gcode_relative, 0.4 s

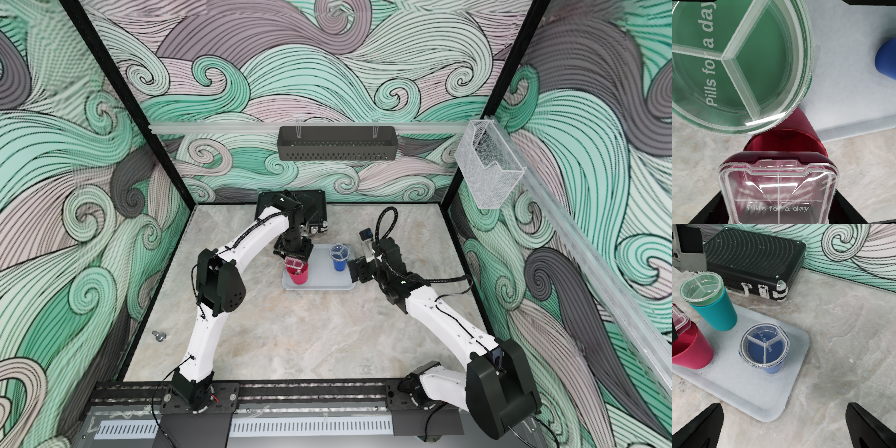R 342 -148 182, 74 33 -58, 41 -91 0, 89. L 375 67 127, 0 2 -100, -27 -96 -2, 67. Camera -122 -56 898, 64 -2 -77, -1 -100 1

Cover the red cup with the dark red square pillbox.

T1 G91 G1 X0.0 Y0.0 Z0.0 A0.0 B0.0 C0.0 S89.2
T2 G91 G1 X0.1 Y-0.4 Z-2.2 A0.1 B0.2 C0.1 S56.8
